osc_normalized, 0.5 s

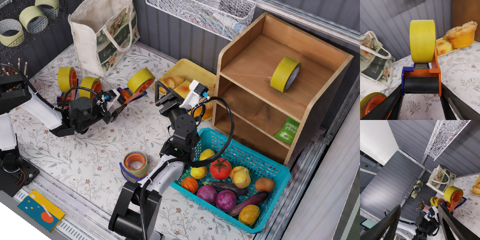R 365 -126 350, 52 83 19, 53 -14 -84, 71. L 390 112 107, 97 -14 -20, -21 -91 -36, 60. Camera -249 -593 1248, 49 33 -81, 55 -83 -1

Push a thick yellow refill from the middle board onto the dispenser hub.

[0.005, 0.002, 0.000, 0.000, 0.000, 0.000, -0.60, -0.007, 0.008, -0.214, -0.308, 0.094, 0.123, 0.57]
